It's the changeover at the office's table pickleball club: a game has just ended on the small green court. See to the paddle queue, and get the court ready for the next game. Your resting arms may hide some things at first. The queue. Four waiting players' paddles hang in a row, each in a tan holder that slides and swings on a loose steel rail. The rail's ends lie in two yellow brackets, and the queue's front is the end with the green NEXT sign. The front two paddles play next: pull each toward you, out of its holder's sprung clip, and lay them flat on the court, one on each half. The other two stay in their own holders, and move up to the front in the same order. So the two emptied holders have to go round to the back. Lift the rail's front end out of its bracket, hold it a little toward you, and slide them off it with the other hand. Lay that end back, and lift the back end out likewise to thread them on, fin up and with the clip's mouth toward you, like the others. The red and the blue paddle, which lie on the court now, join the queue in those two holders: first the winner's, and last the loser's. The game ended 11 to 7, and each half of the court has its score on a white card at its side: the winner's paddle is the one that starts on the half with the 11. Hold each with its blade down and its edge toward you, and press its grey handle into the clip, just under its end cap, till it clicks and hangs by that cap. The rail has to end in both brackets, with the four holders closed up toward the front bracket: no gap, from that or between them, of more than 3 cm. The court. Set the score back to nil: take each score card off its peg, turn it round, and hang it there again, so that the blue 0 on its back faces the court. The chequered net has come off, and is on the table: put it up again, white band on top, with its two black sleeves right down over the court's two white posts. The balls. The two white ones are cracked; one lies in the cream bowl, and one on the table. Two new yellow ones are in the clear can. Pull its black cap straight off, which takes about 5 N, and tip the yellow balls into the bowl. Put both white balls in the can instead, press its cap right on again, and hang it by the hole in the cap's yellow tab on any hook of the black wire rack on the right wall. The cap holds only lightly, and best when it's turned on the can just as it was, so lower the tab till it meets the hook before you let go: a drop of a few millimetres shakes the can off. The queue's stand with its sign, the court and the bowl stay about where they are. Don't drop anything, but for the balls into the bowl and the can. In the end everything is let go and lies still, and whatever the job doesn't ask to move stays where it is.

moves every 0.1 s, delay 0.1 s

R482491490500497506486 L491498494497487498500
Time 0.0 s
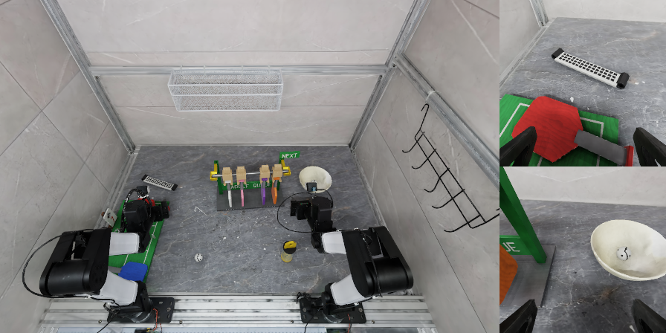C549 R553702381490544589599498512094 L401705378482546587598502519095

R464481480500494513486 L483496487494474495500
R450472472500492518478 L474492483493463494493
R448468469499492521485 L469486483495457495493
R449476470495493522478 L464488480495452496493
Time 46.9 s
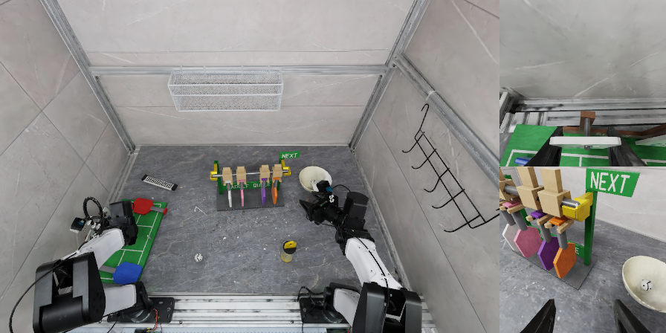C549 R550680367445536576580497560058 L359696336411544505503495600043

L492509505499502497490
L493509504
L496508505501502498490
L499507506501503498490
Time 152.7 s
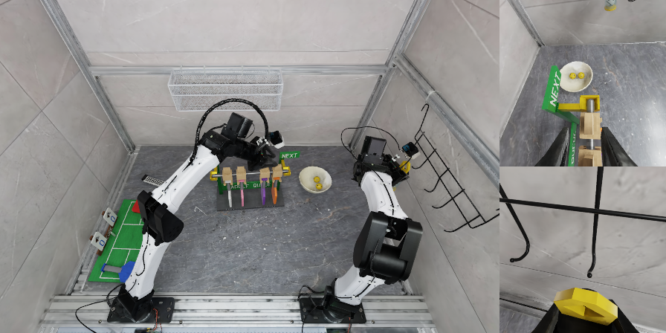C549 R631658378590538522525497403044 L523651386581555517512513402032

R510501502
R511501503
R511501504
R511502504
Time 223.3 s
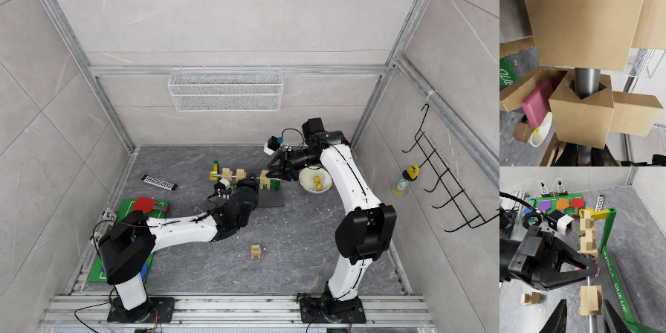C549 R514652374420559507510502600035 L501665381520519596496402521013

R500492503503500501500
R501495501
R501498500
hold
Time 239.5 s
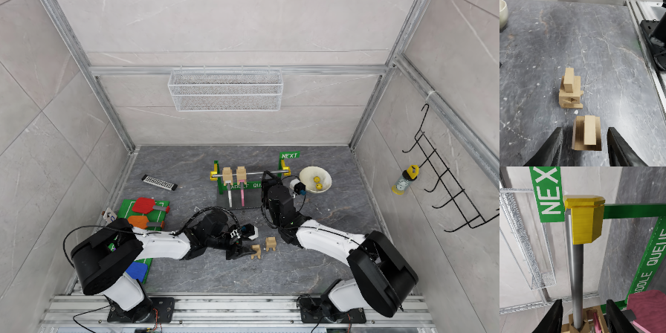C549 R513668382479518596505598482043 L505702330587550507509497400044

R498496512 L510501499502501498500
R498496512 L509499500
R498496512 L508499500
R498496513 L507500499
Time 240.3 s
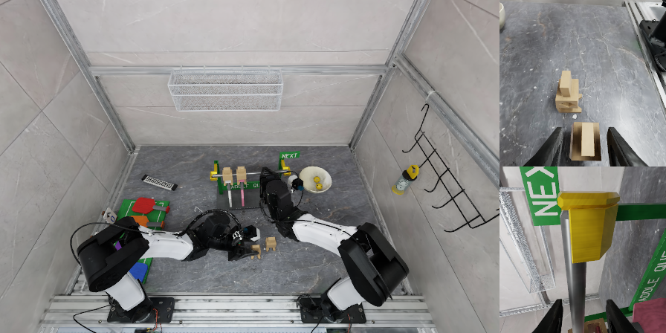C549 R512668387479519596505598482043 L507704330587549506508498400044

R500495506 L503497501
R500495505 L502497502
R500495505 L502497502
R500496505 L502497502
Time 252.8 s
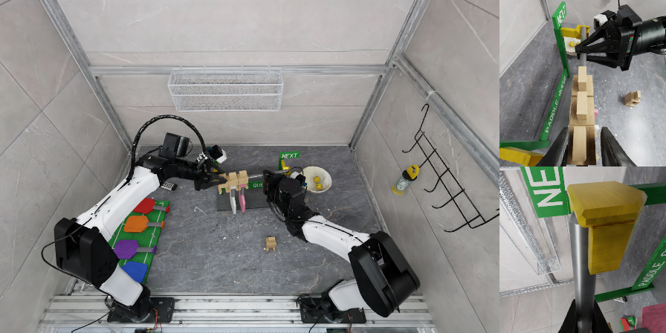C549 R512665385461517591501598482012 L480656371582553522527498404031

L485476460501504498505
L498474441503507497505
L517489433503509496506
L527510436499509497500
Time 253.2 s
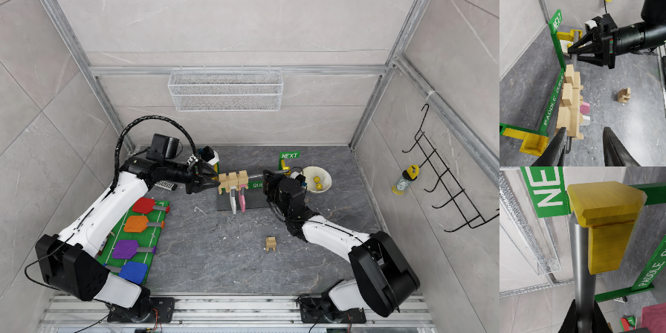C549 R512665385461517591501598482012 L476649361583552522525501403037

L532530455497506498500
L535538473499503499500
L539543486
L541544493504499497500
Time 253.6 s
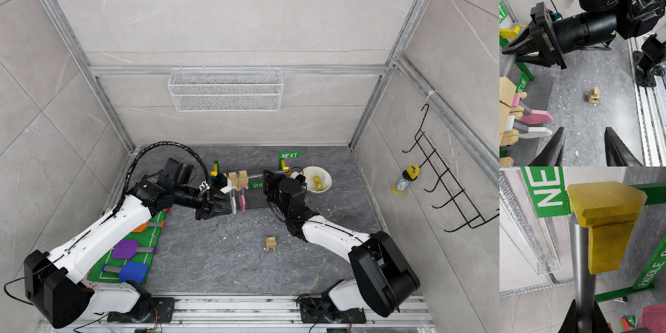C549 R512665385461517591501598482012 L487658343585553509513495401039

L544546500505498495500
L546550504505498495500
L548551504505498495500
L548548503506498494500
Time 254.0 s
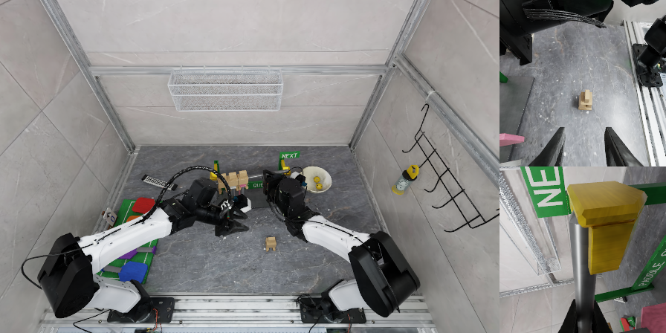C549 R512665385461517591501598482012 L498674338584553505510494401039

L548545502507498493500
L548544502507499493500
L533526505506498493500
L518508507506497493500
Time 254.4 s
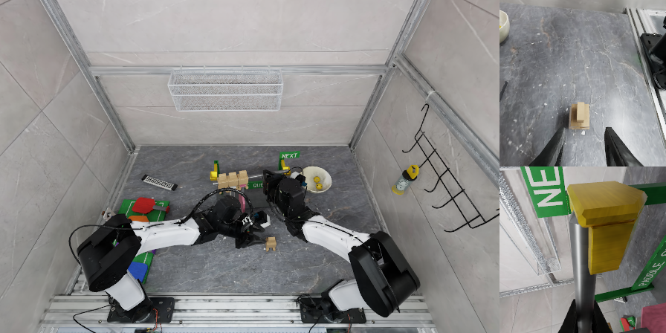C549 R512665385461517591501598482012 L513693335584554503507494400039

L507491509506496493500
L503491507505497494500
L500495504504498497500
L499497503503498498500
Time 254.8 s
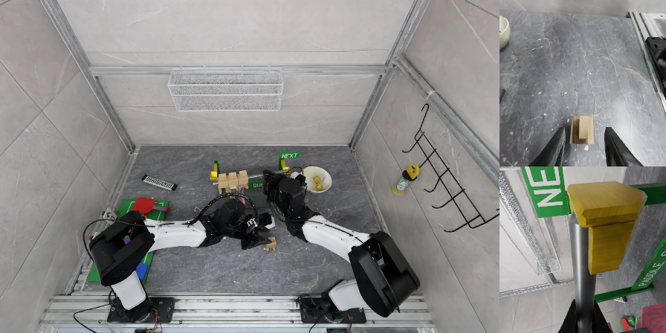C549 R512665385461517591501598482012 L518696336586550505508497400039

L498499502502498499500
L498498501
L499497500
L500496500
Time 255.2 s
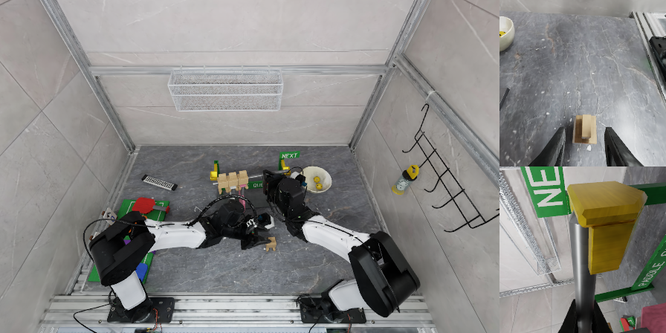C549 R512665385461517591501598482012 L518696337587550508510498401039

L500496500
L500497499
hold
hold
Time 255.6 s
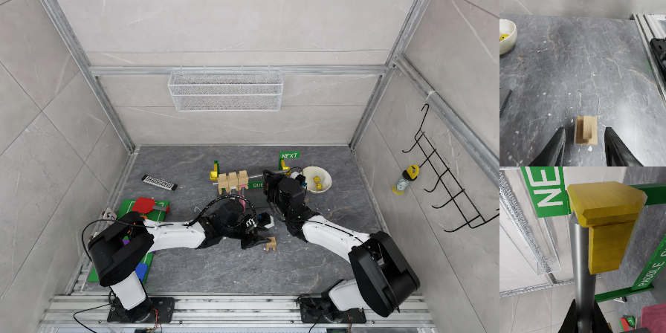C549 R512666385461517591501598482012 L518695337587549508510499401039

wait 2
L502503499500501500500
L504505499
L505506499
L506509498500502500500
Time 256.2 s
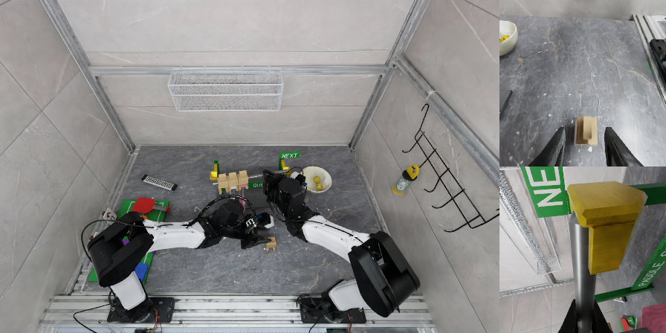C549 R512666385461517591501598482012 L518695337587548509510499401039

L507512499
L507514499499502501500
L507517499498502502500
L508516499499502501500
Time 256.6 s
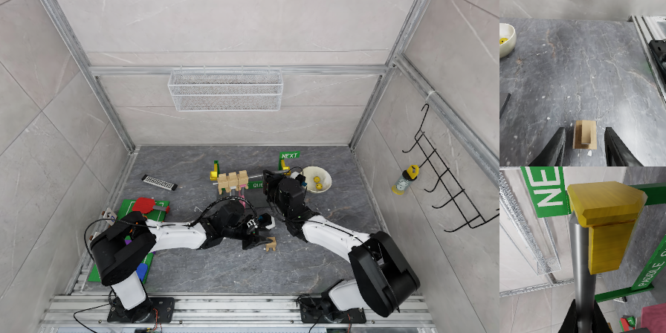C549 R512666385461517591501598482012 L519696337588547508509500400039

L508513500
L508512500
L508512501
L508512501
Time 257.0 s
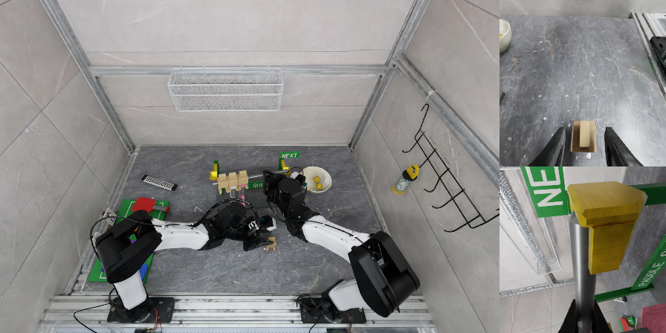C549 R512666385461517591501598482012 L520698336587548507509499400039

L508514501
L508514501
L508513501
L507510501
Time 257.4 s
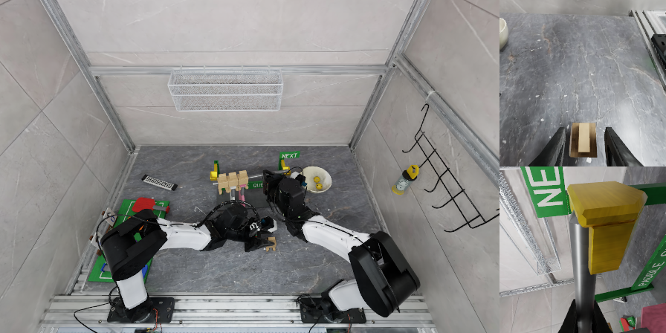C549 R512666385461517591501598482012 L521700336588548507508499400039

L506507502
L505506502
L504507502
L504505502
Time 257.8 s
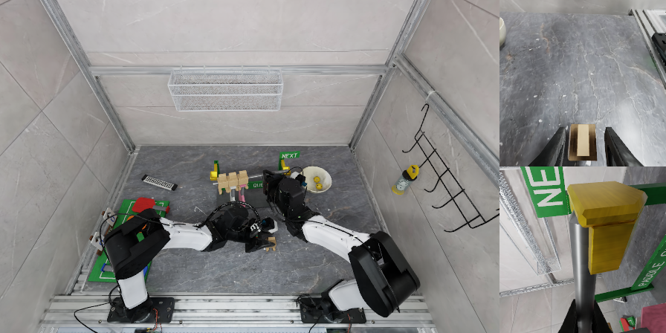C549 R512666385461517591501598482012 L521702336588548507508499400039

L504501502
L504497502
L502497501
hold
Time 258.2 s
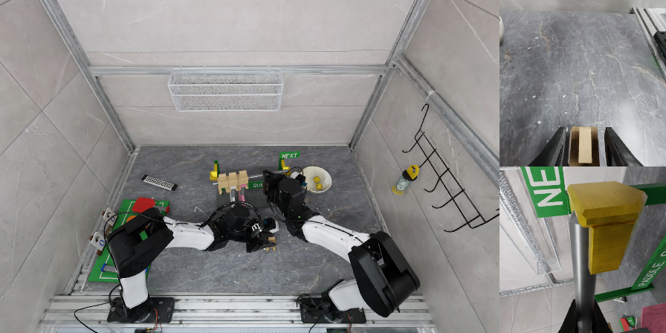C549 R512666385461517591501598482012 L522703337587548506508499400039

hold
hold
L499501500499501501461
L500501500499501501461
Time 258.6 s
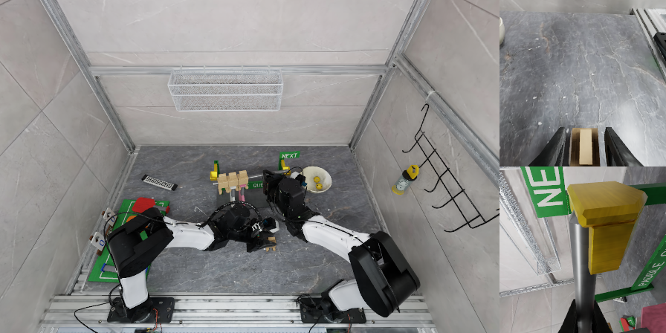C549 R512666385461517591501598482012 L523703337588548506508499400028

L500501500499501501483
L498503499499500501491
L498503499499500501491
L498502499499500501491
